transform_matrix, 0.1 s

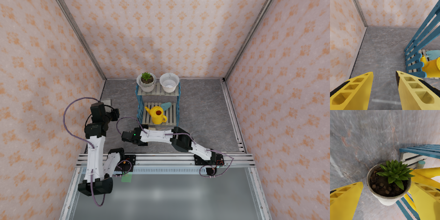R 170 142 59, 51 -7 -86, 86 -2 51, 93. L 248 330 257, 76 7 -65, 10 -100 0, 44. Camera -160 -4 985, 50 0 -87, 0 -100 -1
right matrix: 0.053 0.858 0.511 0.170 0.998 -0.023 -0.065 0.142 -0.044 0.513 -0.857 0.059; gripper: 0.093
left matrix: 0.645 0.098 0.758 0.248 0.064 -0.995 0.074 0.330 0.762 0.001 -0.648 0.257; gripper: 0.044

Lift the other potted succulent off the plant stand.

right matrix: 0.046 0.865 0.500 0.178 0.999 -0.028 -0.043 0.148 -0.023 0.501 -0.865 0.048
left matrix: 0.645 0.097 0.758 0.248 0.064 -0.995 0.073 0.330 0.762 0.001 -0.648 0.257
